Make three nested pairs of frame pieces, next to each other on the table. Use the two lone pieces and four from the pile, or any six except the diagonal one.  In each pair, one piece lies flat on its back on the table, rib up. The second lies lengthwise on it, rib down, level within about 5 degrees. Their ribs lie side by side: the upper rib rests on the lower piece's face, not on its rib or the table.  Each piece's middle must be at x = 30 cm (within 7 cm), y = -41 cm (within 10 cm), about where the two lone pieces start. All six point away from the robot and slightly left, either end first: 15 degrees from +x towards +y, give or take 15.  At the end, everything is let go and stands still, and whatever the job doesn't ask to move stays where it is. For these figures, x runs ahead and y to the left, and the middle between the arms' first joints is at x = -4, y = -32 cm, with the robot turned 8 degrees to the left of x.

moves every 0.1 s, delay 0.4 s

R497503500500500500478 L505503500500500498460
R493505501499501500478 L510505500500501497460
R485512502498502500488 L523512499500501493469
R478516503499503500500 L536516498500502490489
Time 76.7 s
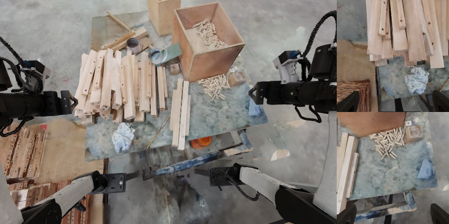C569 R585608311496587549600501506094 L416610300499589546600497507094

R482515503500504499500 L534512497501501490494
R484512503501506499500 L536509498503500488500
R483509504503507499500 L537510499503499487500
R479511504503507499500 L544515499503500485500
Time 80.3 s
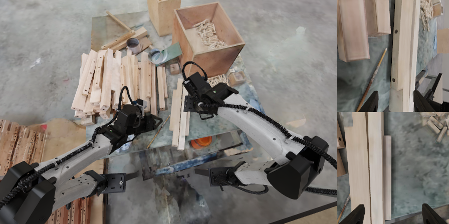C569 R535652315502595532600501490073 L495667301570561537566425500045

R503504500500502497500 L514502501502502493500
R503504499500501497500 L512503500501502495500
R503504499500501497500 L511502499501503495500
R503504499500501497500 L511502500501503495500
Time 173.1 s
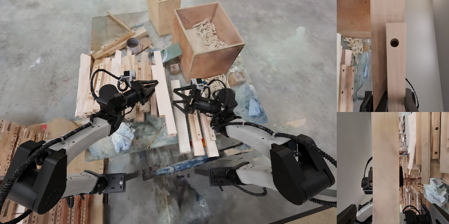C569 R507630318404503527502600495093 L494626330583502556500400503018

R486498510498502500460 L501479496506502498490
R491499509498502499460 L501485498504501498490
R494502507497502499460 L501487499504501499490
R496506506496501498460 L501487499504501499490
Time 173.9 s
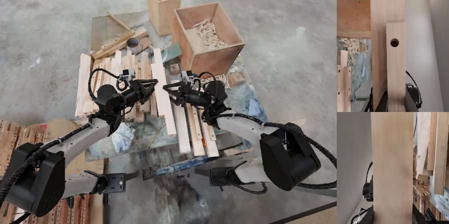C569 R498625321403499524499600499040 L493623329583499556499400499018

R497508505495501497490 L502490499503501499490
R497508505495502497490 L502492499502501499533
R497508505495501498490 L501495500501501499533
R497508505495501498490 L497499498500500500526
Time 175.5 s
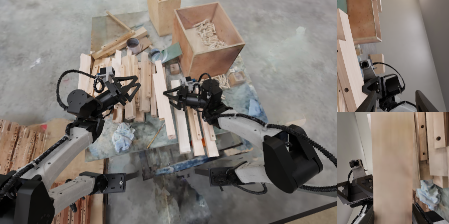C569 R501639320406523523520597485040 L474612324582491557499401486051

R515473499513498490490 L473541498485503507500
R515474498512498490490 L473539499485503506500
R516473498512498489490 L470542499484503506500
R517470498513498488490 L460543502484502506500
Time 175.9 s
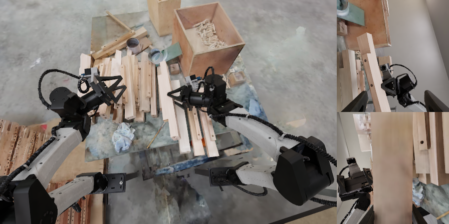C569 R506637319410536524535593491040 L458618326580502560510401490074

R514466500514498492490 L470544501483502503500
R514467499514498492490 L472549498481503502500
R515471498513498491490 L470550496481503501500
R517471498513498488490 L461548498482502502500
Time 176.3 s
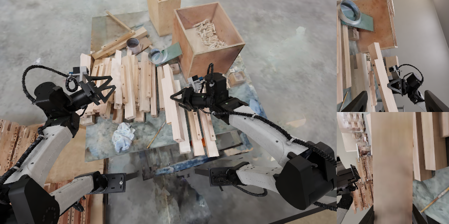C569 R510640318417550524549587491040 L447618327578507562519403487074

R513469499513498492490 L471545495482502500500
R513469499513498492490 L475546492482503498500
R513471497512497491490 L475546489482504498500
R514472497512497489490 L466545491482503498500
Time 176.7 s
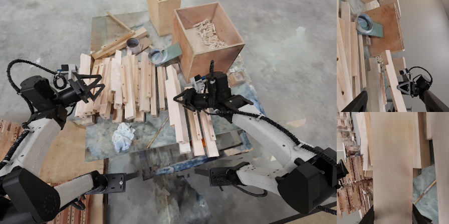C569 R514642317424560525561579495040 L435622330576515564528405489074

R510469499512497492490 L475542488482502496500
R511471498512497492490 L480542485482503494500
R510472496512497490490 L480541485483503494500
R511474495512497488490 L470541489483502495500
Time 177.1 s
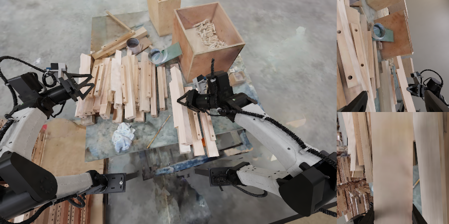C569 R519643316433569526571570497040 L423626333573522565537407491074

R508471496511497492490 L478538486483501493500
R509473497511498492490 L480540484483501493500
R511474497511498491490 L480540485482501494500
R512476497511498488490 L472542489482500495500
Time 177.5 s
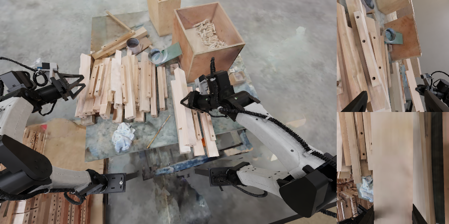C569 R522645315442577527580560500040 L412631335571528564543410492074

R509473498511498492490 L479540486482500493500
R510475499511498491490 L482543485482500492500
R511477499511498490490 L482544486482501492500
R512479498511498487490 L475547489482500493500
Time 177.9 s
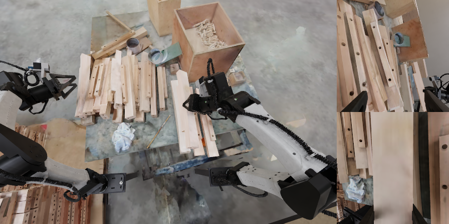C569 R526646313453583528587549502040 L401634337568532566549413492074

R509477500510498491490 L483543485482500491500
R510478500510499490490 L487547484482500491500
R512480501510499488490 L489551486482500491500
R512482500510499487490 L487554489483500491500
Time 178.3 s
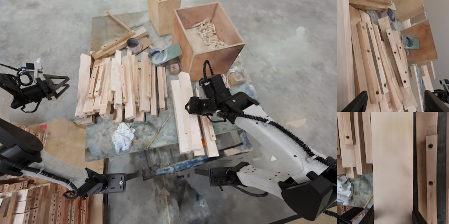C569 R528648311463588530593537505040 L391640339565538567555417494074

R514487500510499484490 L490562490483499491500
R515491501510500482490 L496563491483499491500
R514491502509500485490 L502554491485500491500
R514498501507501486490 L509548492486500490500
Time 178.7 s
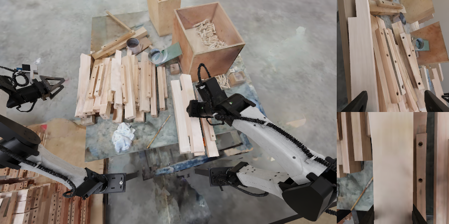C569 R531650310473591532596527507040 L383645340561542567559420496074

R515504501506501487490 L514544492485500489500
R514506500504501489490 L515540489485500487500
R512510500503501491490 L518541486484500485500
R510508502503501493490 L519541483483500484500
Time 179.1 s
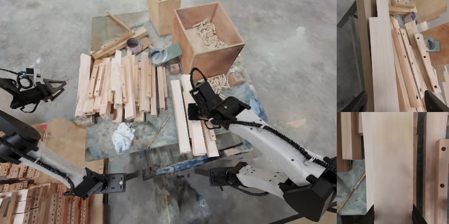C569 R532650309486591538599511510040 L378655343558546567563422499074

R507506503504501495490 L519541482482500484500
R505504505505501496490 L520541481482500484500
R504501505505500497490 L520541480482501483500
R504501506505500498490 L521541480482501483500
